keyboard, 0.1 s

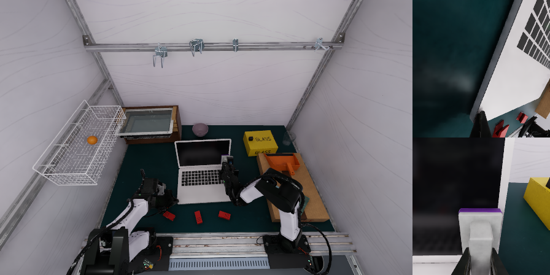R 108 810 517, -4 22 97, 100 0 4, 20. L -158 866 326, 57 77 29, 68 -64 37, 0. Camera 890, 0 75 66, 100 0 0

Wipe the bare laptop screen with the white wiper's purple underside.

R> d7 r1 e1 x20 L> d4 r13 w13 i3 l2
